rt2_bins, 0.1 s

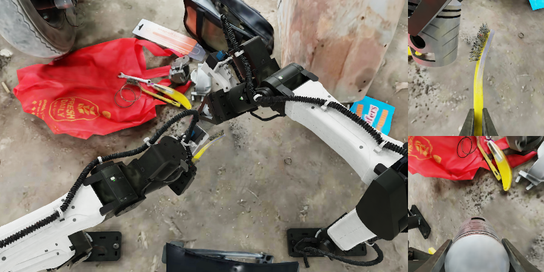R 305 -7 145, 3 62 -78, 49 -69 -53, 57. L 189 33 126, 37 -55 -75, -71 -69 15, 9. Camera 32 38 834, 29 -5 -96, -2 -100 4

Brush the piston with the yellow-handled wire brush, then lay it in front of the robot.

0 133 123 125 121 125 127 210 121 125 124 133 128 123 255
